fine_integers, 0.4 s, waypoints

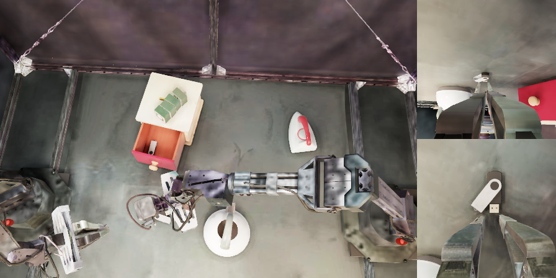R 2 86 19, -14 27 -95, 90 43 -1, 19. L -64 246 79, 30 -65 -70, 91 42 -1, 0. Camera -161 -22 1037, 34 2 -94, 5 -100 0
215,8617,1854,-15283,-24295,-2254,1876,-6398,24582,7941,12980,20413,-5536,0

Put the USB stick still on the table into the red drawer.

-106,9633,4080,-17394,-23535,-2040,5892,-6398,24582,7941,12980,20413,-5536,0
